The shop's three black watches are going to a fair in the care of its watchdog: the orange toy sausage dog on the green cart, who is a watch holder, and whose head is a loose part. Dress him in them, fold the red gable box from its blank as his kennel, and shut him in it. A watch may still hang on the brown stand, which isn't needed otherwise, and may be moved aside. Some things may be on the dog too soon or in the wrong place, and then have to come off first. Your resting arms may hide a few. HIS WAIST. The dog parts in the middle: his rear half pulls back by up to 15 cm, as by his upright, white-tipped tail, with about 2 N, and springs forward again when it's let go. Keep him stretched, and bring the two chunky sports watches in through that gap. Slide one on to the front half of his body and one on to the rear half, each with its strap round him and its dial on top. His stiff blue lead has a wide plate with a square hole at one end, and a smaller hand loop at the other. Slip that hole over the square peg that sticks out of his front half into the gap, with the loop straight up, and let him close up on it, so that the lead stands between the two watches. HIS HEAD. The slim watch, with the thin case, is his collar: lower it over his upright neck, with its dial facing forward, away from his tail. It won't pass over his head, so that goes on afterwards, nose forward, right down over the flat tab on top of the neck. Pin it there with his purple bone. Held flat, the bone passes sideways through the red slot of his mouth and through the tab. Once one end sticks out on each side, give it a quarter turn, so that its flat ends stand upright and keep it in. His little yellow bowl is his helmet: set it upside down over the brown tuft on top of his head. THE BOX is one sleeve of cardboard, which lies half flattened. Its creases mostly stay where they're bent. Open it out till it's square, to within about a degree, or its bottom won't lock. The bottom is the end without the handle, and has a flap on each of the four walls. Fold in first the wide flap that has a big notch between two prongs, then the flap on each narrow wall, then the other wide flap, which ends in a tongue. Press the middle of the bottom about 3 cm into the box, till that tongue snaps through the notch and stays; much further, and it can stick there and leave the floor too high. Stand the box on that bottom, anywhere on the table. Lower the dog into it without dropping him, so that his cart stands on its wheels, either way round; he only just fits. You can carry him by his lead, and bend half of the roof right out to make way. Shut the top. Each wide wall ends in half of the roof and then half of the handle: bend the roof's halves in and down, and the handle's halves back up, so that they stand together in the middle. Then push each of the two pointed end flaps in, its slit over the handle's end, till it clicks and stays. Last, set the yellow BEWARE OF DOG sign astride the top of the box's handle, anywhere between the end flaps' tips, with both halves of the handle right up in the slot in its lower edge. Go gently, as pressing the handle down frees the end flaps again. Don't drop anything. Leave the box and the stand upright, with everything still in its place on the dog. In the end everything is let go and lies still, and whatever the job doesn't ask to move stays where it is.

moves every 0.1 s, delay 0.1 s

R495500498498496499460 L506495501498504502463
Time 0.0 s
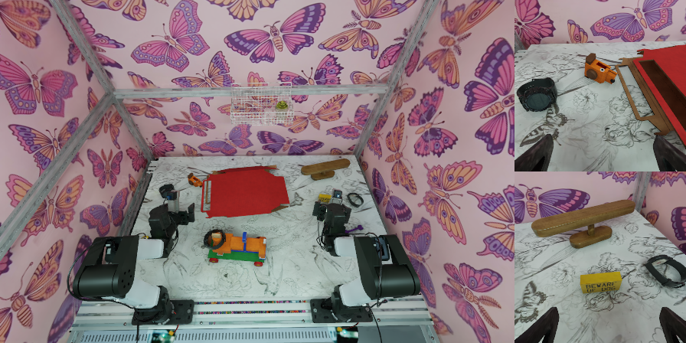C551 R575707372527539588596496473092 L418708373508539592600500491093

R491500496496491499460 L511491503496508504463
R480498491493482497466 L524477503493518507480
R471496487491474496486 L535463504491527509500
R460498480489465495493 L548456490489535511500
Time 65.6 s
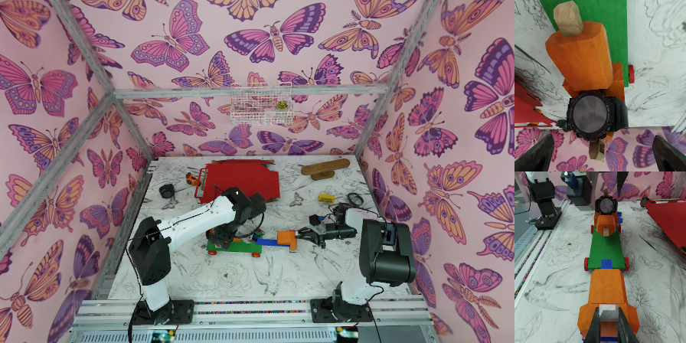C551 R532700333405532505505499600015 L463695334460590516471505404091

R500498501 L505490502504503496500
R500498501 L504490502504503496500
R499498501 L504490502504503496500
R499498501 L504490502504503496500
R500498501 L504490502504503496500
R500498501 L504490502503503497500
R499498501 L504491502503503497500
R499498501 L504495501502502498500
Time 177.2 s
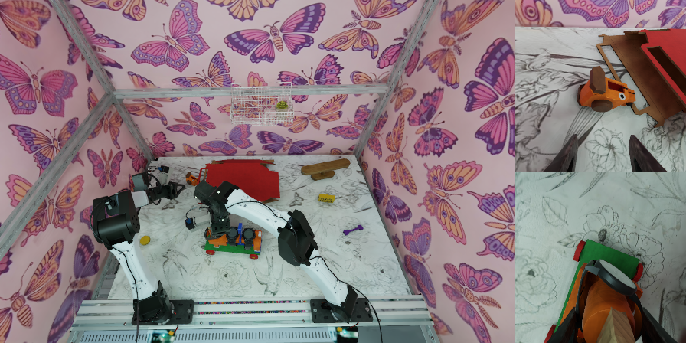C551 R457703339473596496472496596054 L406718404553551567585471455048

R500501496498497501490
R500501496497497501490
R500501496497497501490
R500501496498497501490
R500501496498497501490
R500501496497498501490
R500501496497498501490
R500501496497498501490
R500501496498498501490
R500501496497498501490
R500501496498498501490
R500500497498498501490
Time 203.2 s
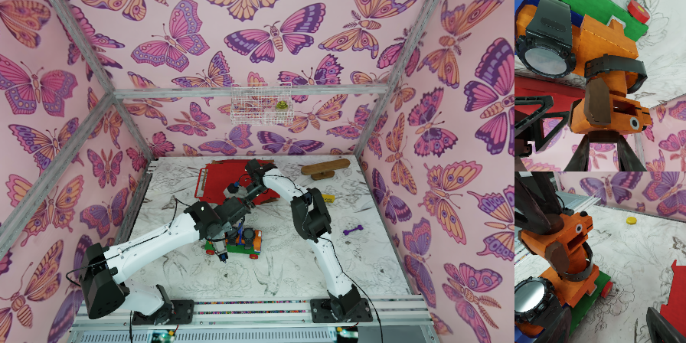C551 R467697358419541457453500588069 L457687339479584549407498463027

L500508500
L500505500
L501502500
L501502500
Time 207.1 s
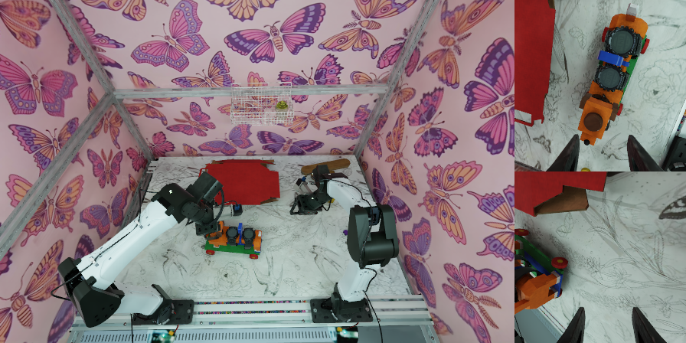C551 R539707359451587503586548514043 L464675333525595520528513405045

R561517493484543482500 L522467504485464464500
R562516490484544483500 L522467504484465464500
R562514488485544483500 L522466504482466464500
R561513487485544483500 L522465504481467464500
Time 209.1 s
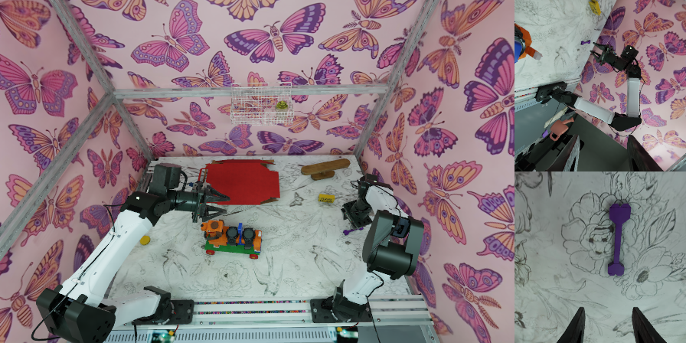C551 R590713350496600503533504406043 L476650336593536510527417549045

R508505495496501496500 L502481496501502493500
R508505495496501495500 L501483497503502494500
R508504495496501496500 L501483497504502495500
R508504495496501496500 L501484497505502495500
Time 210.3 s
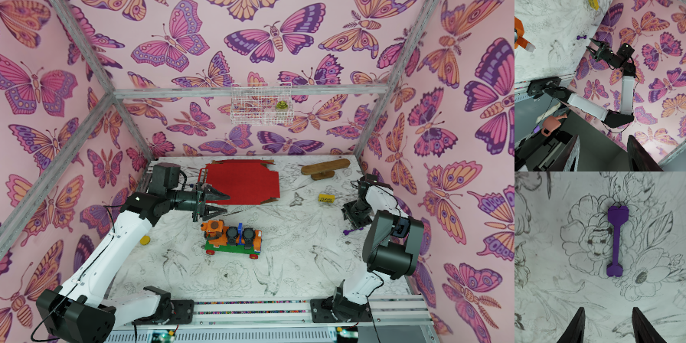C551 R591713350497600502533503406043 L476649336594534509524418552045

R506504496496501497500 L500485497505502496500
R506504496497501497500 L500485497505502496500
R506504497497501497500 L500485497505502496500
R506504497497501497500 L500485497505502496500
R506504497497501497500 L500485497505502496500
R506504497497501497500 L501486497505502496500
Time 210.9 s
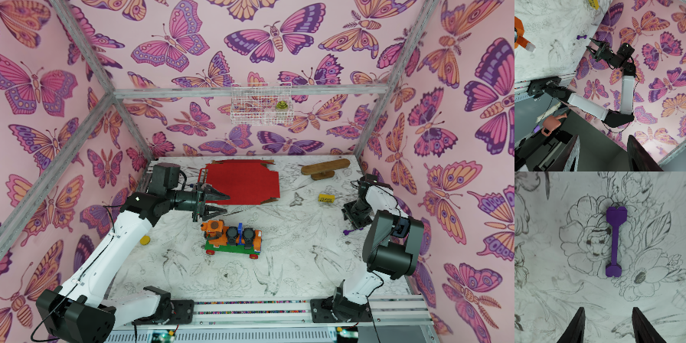C551 R591713349497600502533503406043 L476648335594533509524418552045

R506504497497501497500 L501488498504502497500
R505504497497501498500 L501491499503501498500
R503503498 L501494501
R502501499 L500494501
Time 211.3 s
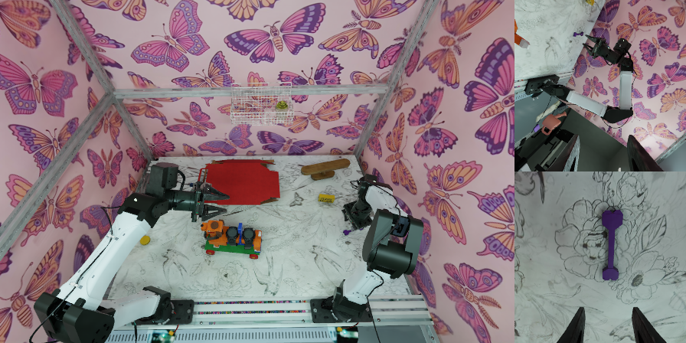C551 R592714349499600499533500406043 L476647335595531509523416550045

L500494501
L500494501
R501509498 L501494501
R501518497 L501494501
R501526497499499500500 L501495501
R500529496 L501495501
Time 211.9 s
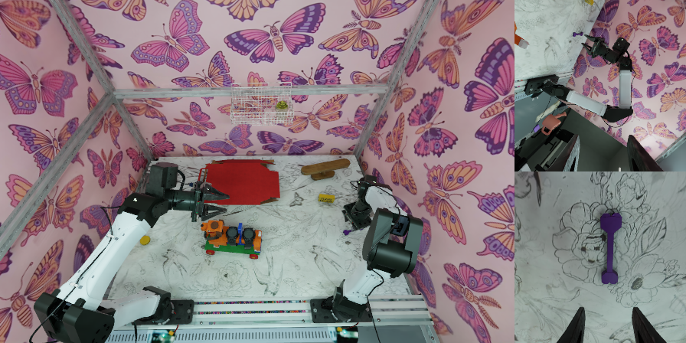C551 R592717348499600499533499405043 L476646335595531509523416549045

R500523499 L501495501
R501519500 L501495501
R501516501 L501496501
R500516500 L500496501
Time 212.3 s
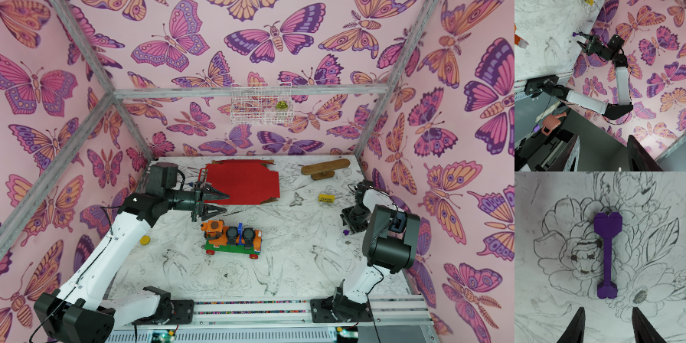C551 R592723348499600498533499405043 L476646335595531509523416549045

R500514499 L500497500
R500513498 L500497500
R500513498 L500497500
R499514497 L500497500
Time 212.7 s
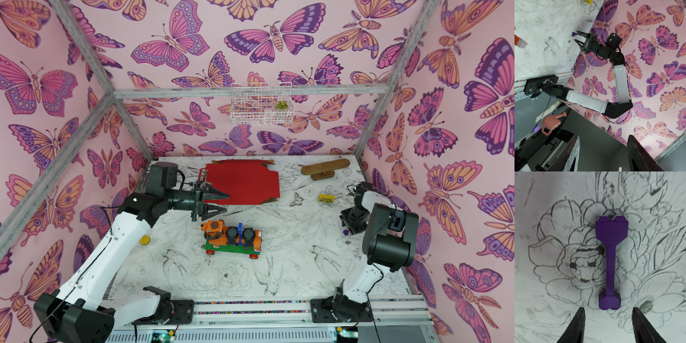C551 R592726348499600499533499405043 L476646335595531509523416549045

R499514497 L500497500
R499511497 L500497500
R499508497 L500498500
R499506497
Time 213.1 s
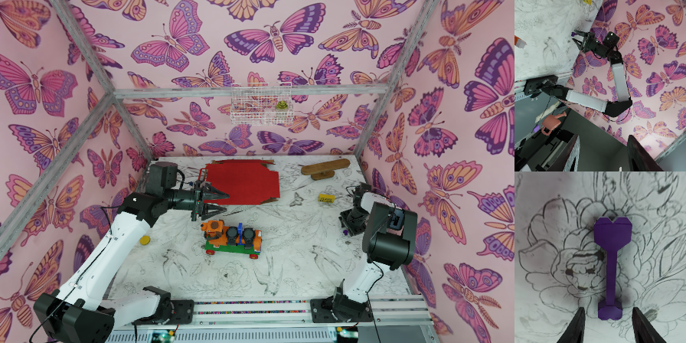C551 R592728348499600499533499405043 L476645335595530509523415548045

R499506497
R499506496
R499505496
R499505496
R499505496
R499505496
R499505496
R499505496
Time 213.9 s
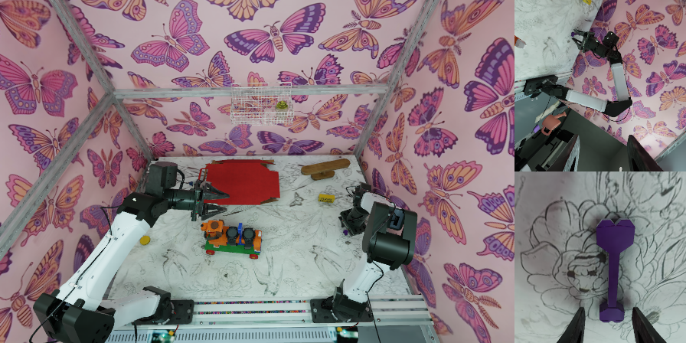C551 R592728348499600499533499405043 L476645335595530509522415548045

R499503497
R500501499
hold
hold
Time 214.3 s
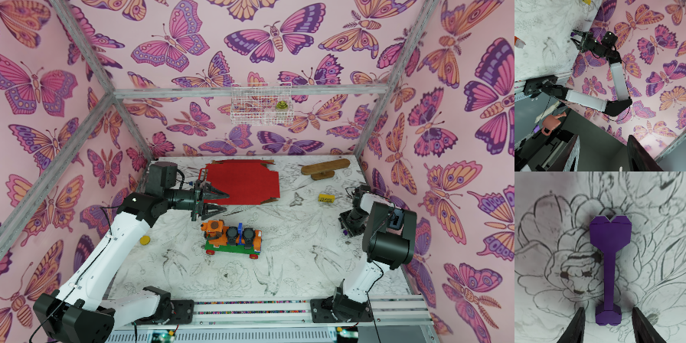C551 R592729348499600498533499405043 L476645335595530509522415548045

R500500500500499500460
R500500500500499500460
R500500500500499500479
R500500499500499500480
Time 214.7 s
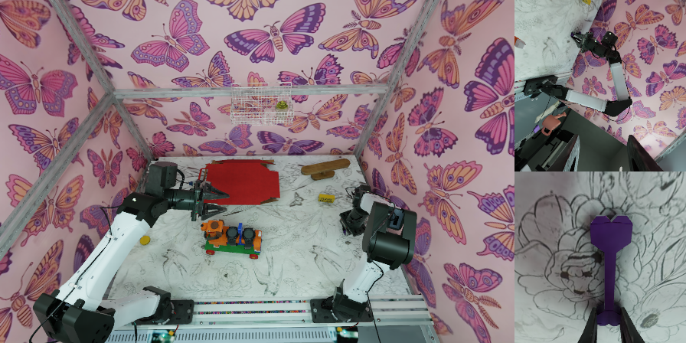C551 R592729348499600498533499406021 L476645335595530509522415548045

R500501499500499500480
R500500499500499500480
R500492500
R499484500
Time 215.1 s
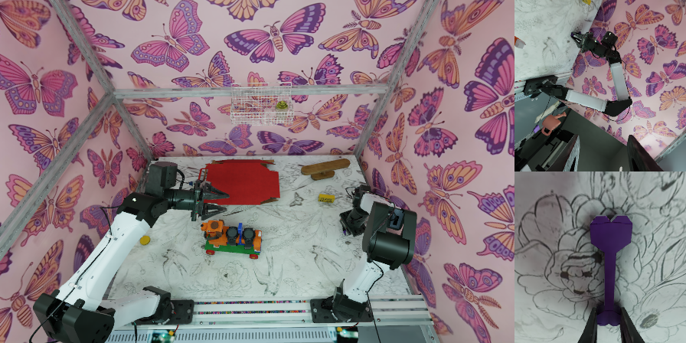C551 R592729348499600498534499406021 L476645335595530509522415548045

R498473501500498500490
R496462502502497500490
R487456507508490500490
R478455508514483500490
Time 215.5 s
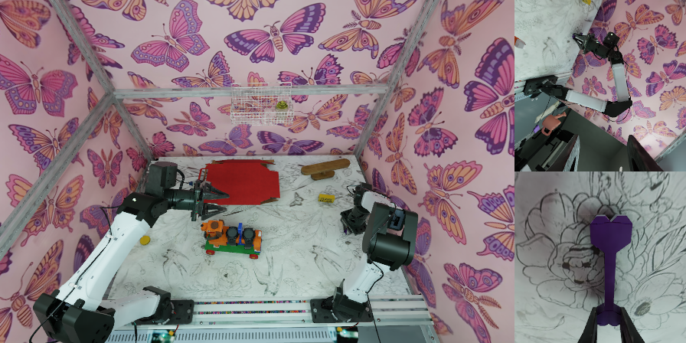C551 R592723347499600498535499406021 L476645335595530509522415548045

R465460510519473501490
R456467511522466502490
R452473513525463502490
R452473518528461501490
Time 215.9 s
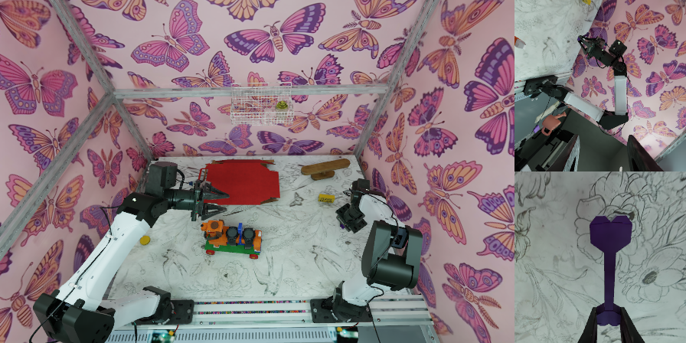C551 R581714348498599515560513421021 L476645335595530509522415548045

R453471523530461500490
R453469526532460499490
R452468526533460499490
R451468525534460499490
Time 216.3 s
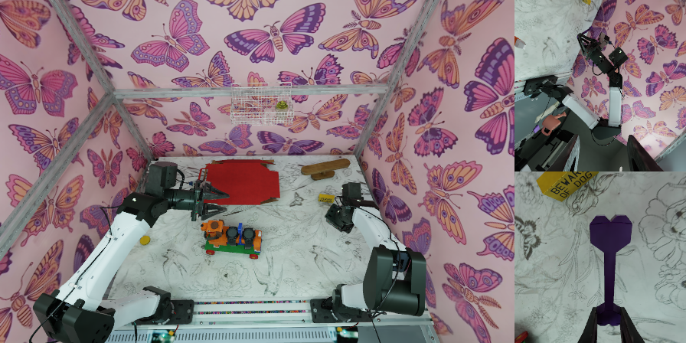C551 R568708351489593536585528454021 L476645335595530509522415548045

R451465525535460498490
R450462525536460498490
R449458524538461497490
R447456522539461497490
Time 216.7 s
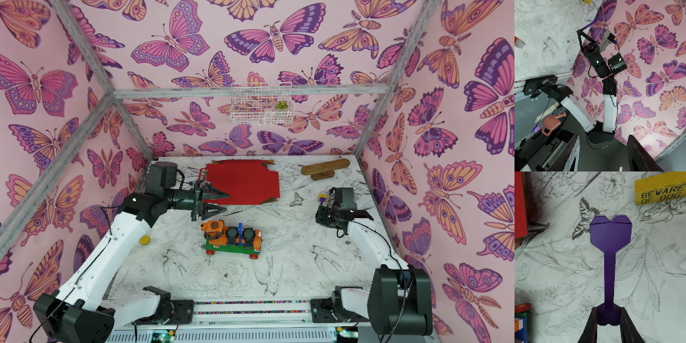C551 R555703355475581553595531497021 L476645335595530509522415548045

R446453520540461497490
R446451518541462497490
R446448515542463497490
R445446511544463497490
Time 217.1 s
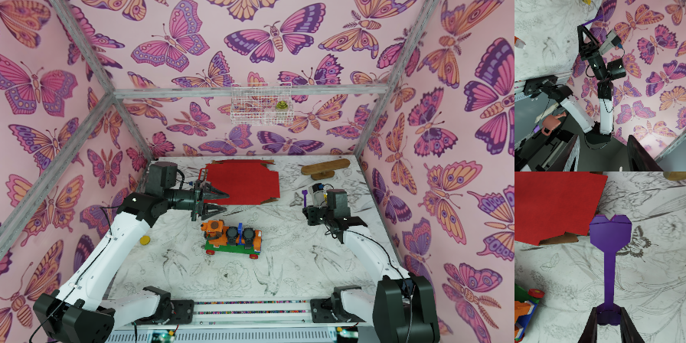C551 R541696359458566563590521538021 L476645335595530509522415548045

R445443508545464497490
R446441505546464497490
R446440502547465498490
R446440498548466498490
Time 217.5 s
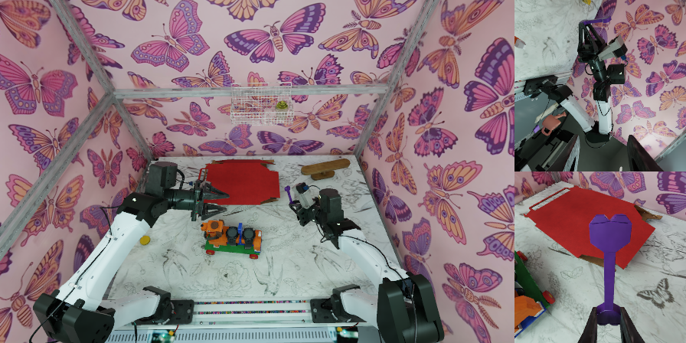C551 R527686360440546565572497569021 L476645335595530509522415548045

R447444494548468498490
R448446490548469498490
R450446487549470499490
R451446484550471500490
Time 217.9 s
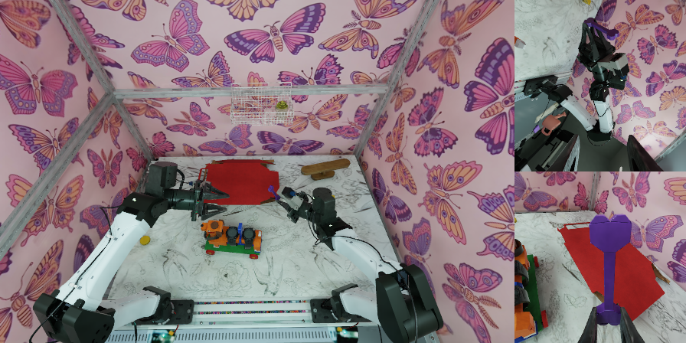C551 R512677359423526559549465580021 L476645335595530509522415548045

R453448481551472501490
R456448479551474502490
R462451479547477504490
R467452479544480505490
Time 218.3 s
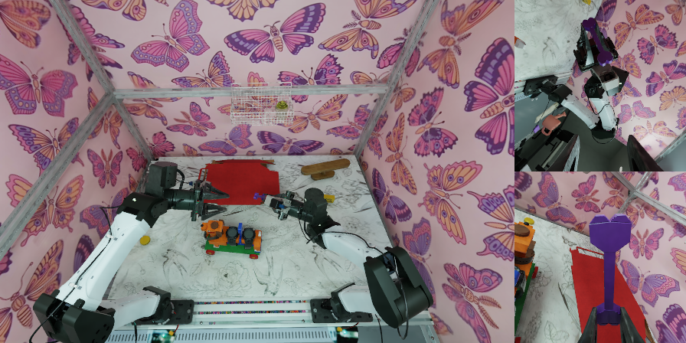C551 R500671356411509545529435570021 L476645335595530509522415548045

R474455482537484505490
R480457484532487505490
R487463487523490505490
R492470490517493505490
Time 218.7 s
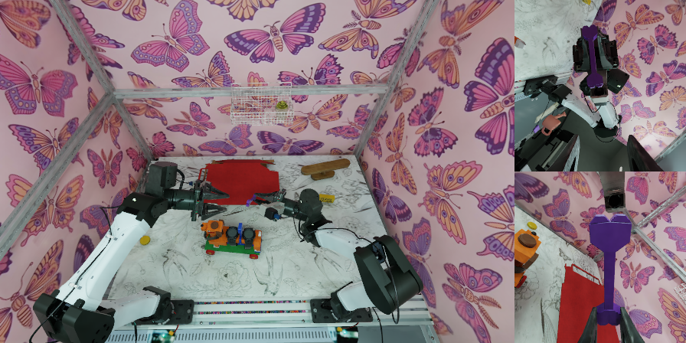C551 R494665353406498535522419555021 L476645335595530509522415548045

R494475491511494504490
R494478492509495504490
R495479493508496504490
R495479493507496504490
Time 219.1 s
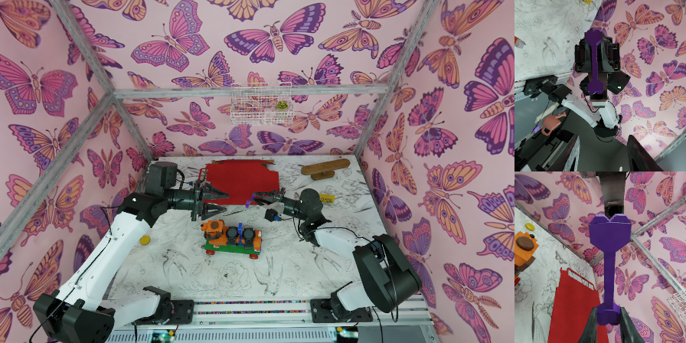C551 R494664353406496534522417552021 L476645335595530509522415548045

R495480493507496504490
R495481493507496504490
R495481493507496504490
R495481493506496503490
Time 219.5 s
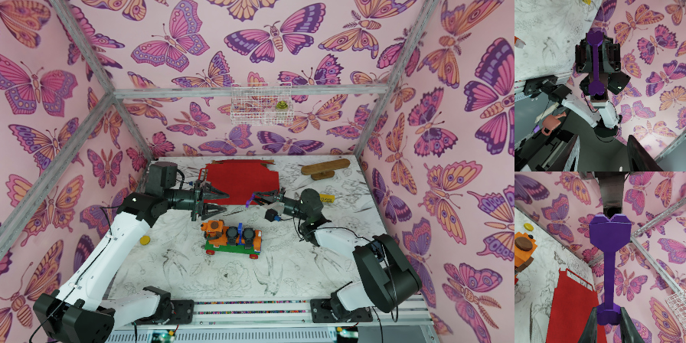C551 R494664353406495533522417551021 L476645335595530509522415548045

R495482493506496503490
R495482493506496503490
R495482493506496503490
R495482493505496503490
R495482493505496503490
R495482493505496503490
R495482493505496503490
R495482493505496503490
R496483494505496503490
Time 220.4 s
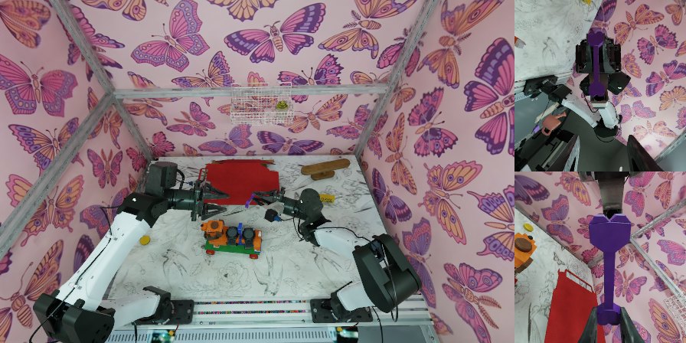C551 R493663352405495532522416550021 L476645335595530509522415548045

R498487496504498503490
R500491497503499502490
R500493497
R500494498
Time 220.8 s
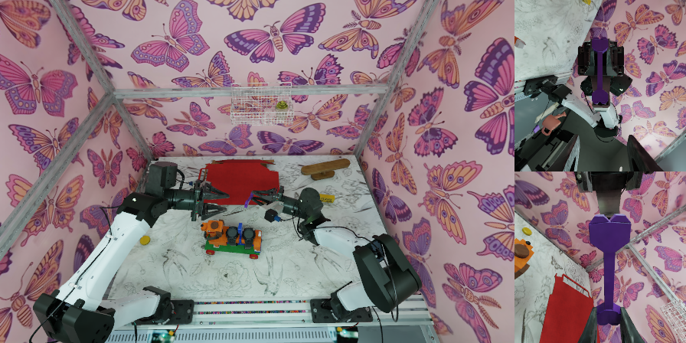C551 R492661352405493530522415548021 L476645335595530509522415548045

R500494498
R501494498
R500494498
R500494498
R500495498
R501495498
R501495498
R501495499
R501495499
R501495498
R501495498
R501495498
R501495499
R501495499
R501495499
R501495499
R501495499
R501496499
R501495499
R501496499
R501496499
R501496499
R500496499
R501496499
R501496499
R500496499
R501496499
R501496499
R500496499
R501496499
R501496499
R501496499 L506504503500500499500
R501496499 L511508505499499498500
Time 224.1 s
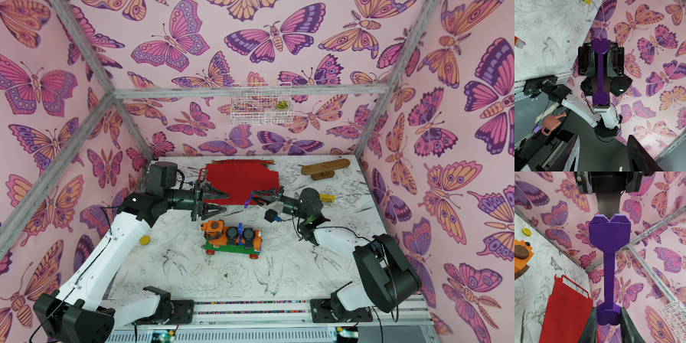C551 R492660352405492530522415548021 L476646335595530509522415548045

R501496499 L517511507
R500496499 L520509509
R500497499 L516504510502498499500
L514504512502497499500
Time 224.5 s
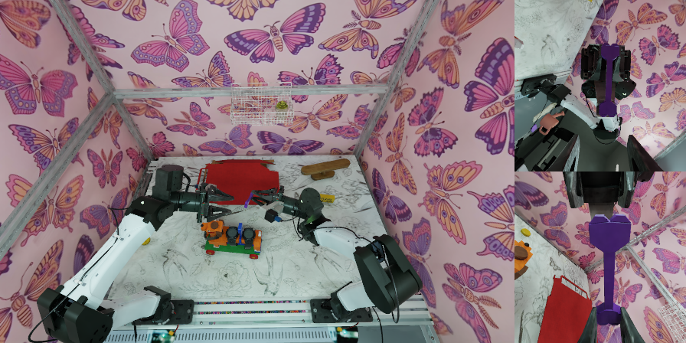C551 R492660351405492530522415547021 L481649335596528508521416549045

L514506512501497500500
L512506509
L512506509
L511506508
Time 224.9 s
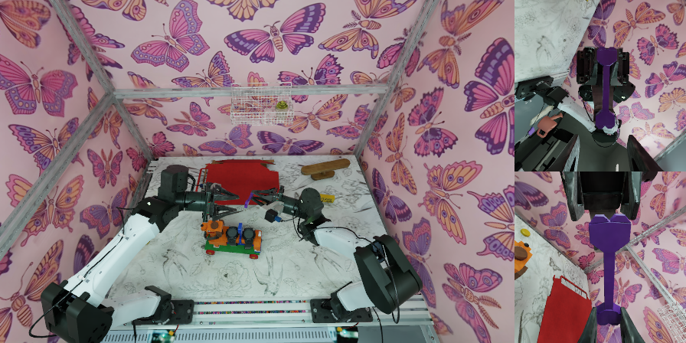C551 R492659351405492530522415547021 L483649336596527509520415549045

L512506508
L510506507
L509506508
L510506507
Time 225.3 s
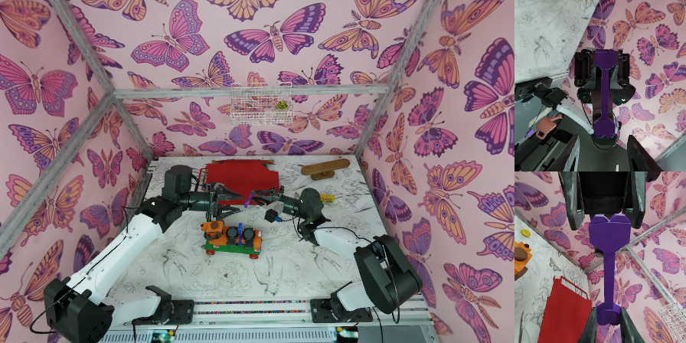C551 R492659351405492530522415547021 L486650337596527509519415549045

L511507507
L509507507
L506506507
L504505507
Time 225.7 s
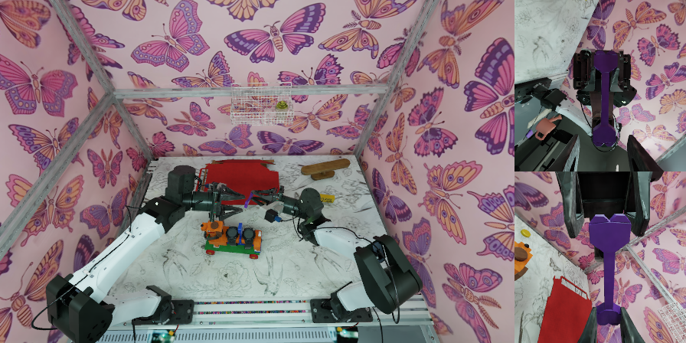C551 R492659351405492530522415547021 L488650337596527509519415549045

L504505505
L504505505
L504505505
L504505505
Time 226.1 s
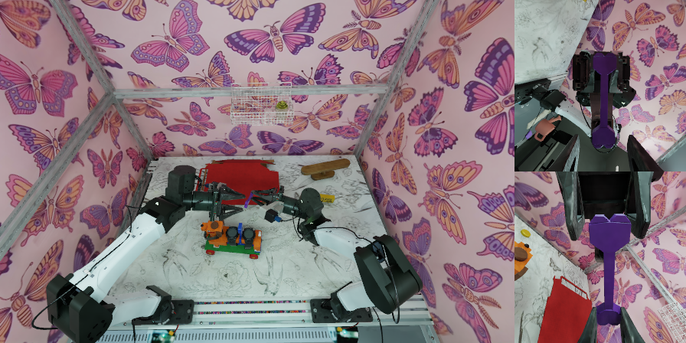C551 R492659351405492530522415547021 L488650337596527510519415549045

L504505505
L504505505
L504505505
L504505505
L503504504
L501502503
hold
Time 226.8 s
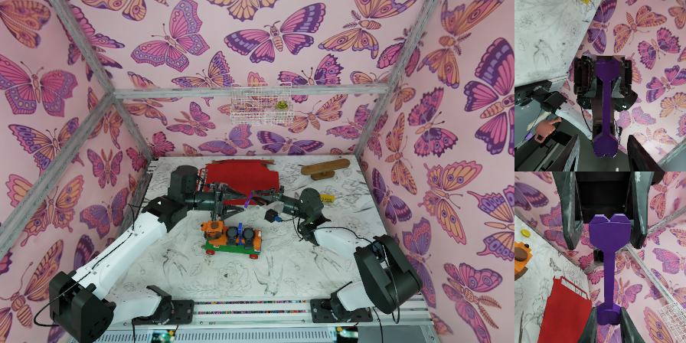C551 R492659351405492530522415547021 L489652338595528510520415550045

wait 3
L502499498500500501500
L503498497501500503500
L503497496502500504500
L503495496502499505500
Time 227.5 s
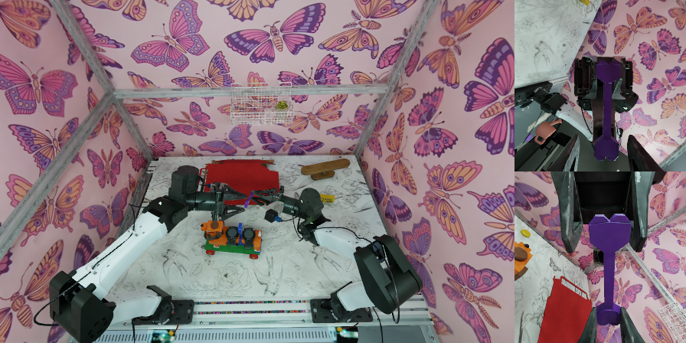C551 R492659351405492530522415547021 L489653338595530511521416550045

L501493498502499504500
L500494499502499503500
L499496500
L499496499
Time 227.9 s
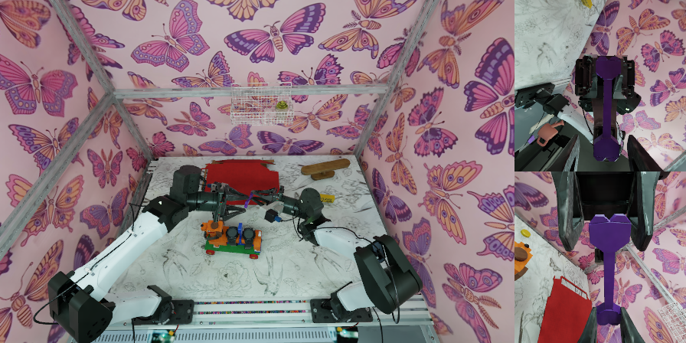C551 R492659351405492530522415547021 L490652338594533512523416549045

L499495499
L499494499
L500494499
L500494499
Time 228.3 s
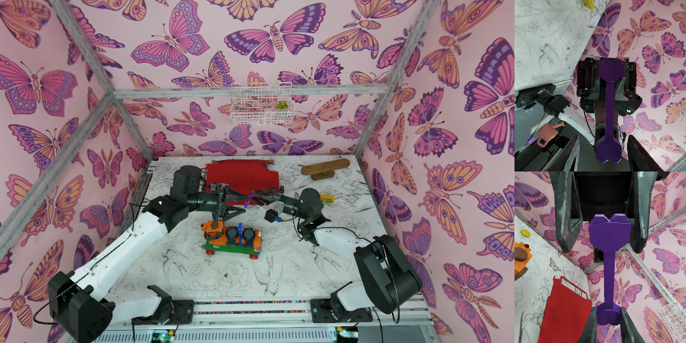C551 R492659351405492530522415547021 L490653338593533512523416550045

L500494499
L500494499
L500493499
L500493498
L500494499
L500496499
L499496499
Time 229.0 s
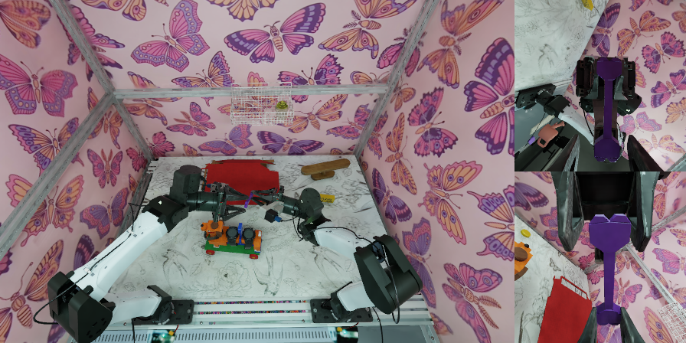C551 R492659351405492530522415547021 L490652337593534512524416549045

L499495499
L500496499
L499495499
L499495499
L500495499
L500495499
L500495499
L499495499
L499495499
L500496499
L500496499
L499496499
L499496499
L499496499
L499495498
L499495498
L499496499
L500496499
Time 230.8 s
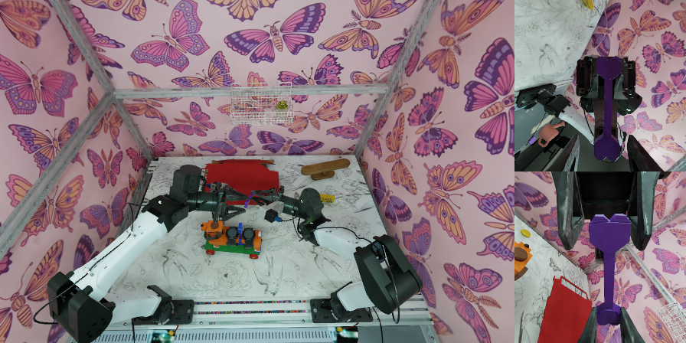C551 R492659351405492530522415547021 L490652337593534512524416549045

L500496499
L500496499
L499496499
L499496499
L500496499
L499497499
L499497499
L500497499
L499497499
L499497499
L500497499
L500497499
L499497499
L499497499
L499497499
L499497499
L499497499
L500497499
L500498499
L499498499
L500498499
L500498499
hold
L500498499500501500460
L500498499500501500460
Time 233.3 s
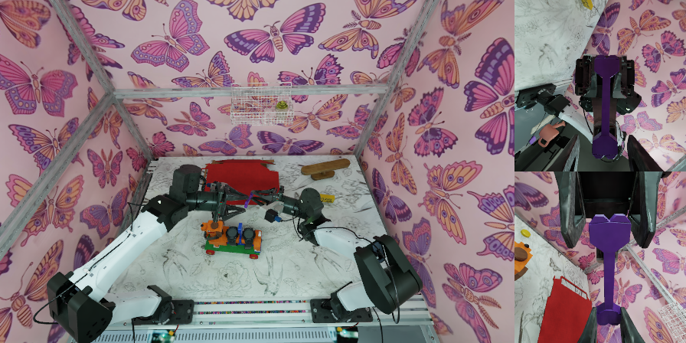C551 R492659351405492530522415547021 L490651337593534512524416548026

L500499499500501500474
L500500499500501499479
L500500499500500499479
L500501499500501499480
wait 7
L501501498
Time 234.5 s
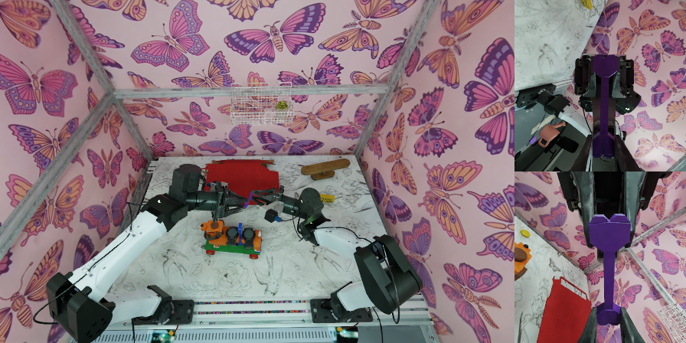C551 R492659351405491529522415547021 L490651337593534512524416548021

hold
hold
hold
R500501500499500500523
R501501500499500500523
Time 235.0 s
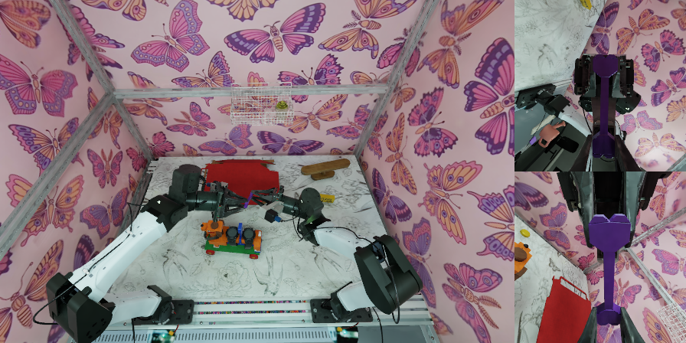C551 R492659351405491529522415547024 L490651337594533512524415548021

R500501500499500500519
hold
L499501502
L499501502
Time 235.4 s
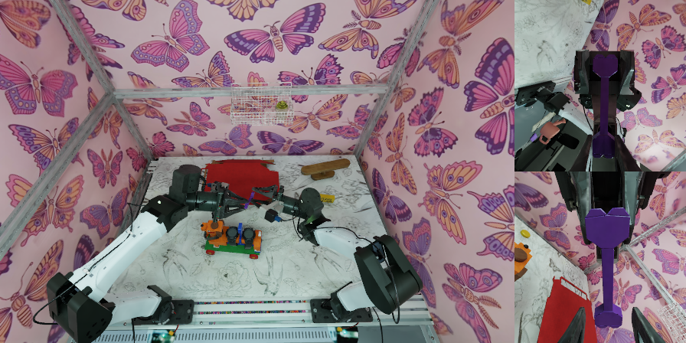C551 R492659351405491529523415547043 L490651336594532510524415547021

R508502498 L499501502
R516503495 L499501502
R527505490 L499501502
R536506487 L499501502
R526512473491502502500 L493498500501497506490
R513517461483503505500 L487495499503496510490
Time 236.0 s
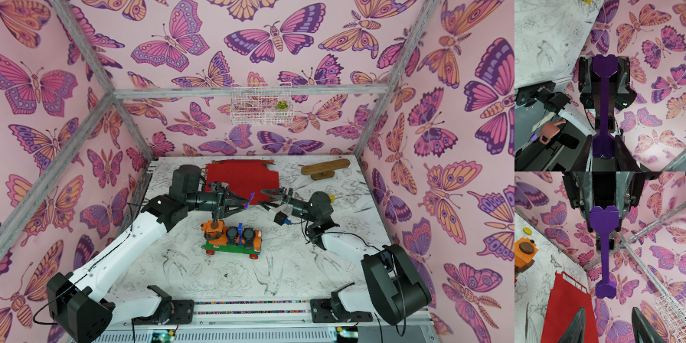C551 R502660348406491533525416548043 L490651336594533510525416548021

R497528453473506507500 L478500489505496520490
R491537458465511509500 L472507479507497528490
R490547472458516508500 L467529464507500537490
R493552485455521507500 L466549454506503543490
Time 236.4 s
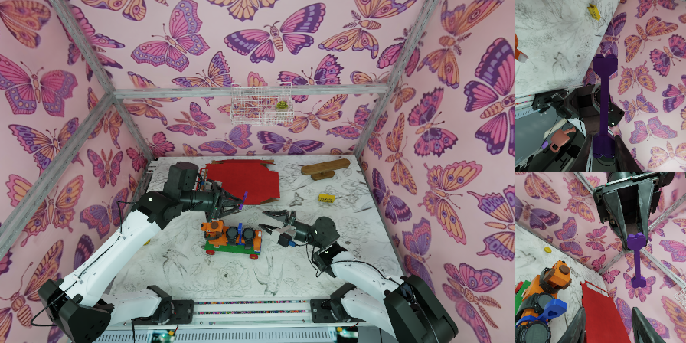C551 R498667327406492533530433568043 L485650332585550516540418542021

R491552498456526506500 L460561451505506546490
R489551503457529505500 L454563455507507547490
R478550506460533505500 L446561461509508547490
R470548508463536506500 L441556465511510547490
